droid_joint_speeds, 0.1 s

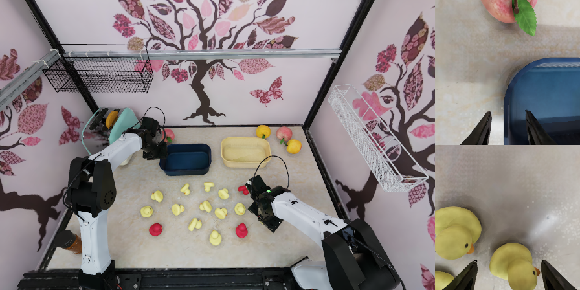R joints 24 80 40 -46 11 71, 213 -243 25, 15 -14 -98, -73 -68 -1, 74. L joints -11 127 104 -46 3 -12, 502 205 59, 34 -10 -93, 2 -99 11, 41. Camera -64 -53 796, 65 -1 -76, -2 -100 0

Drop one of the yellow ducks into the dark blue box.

[0.01, 0.00, 0.00, 0.00, 0.00, 0.02, 0.23, 0.00, -0.01, 0.00, -0.01, 0.00, 0.00, 0.58]
